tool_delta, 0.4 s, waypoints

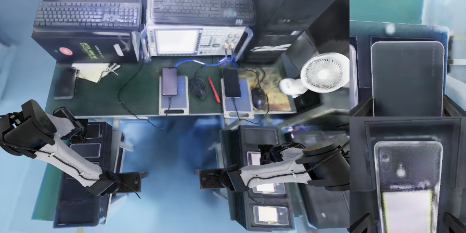R 483 842 34, 25 97 -2, -7 0 -100, 91. L -494 862 182, -35 93 13, -6 -16 99, 80. Camera 997, 2 95 30, 100 -2 0

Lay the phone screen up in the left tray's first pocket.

R498501509501499501501 L498496508498501501487
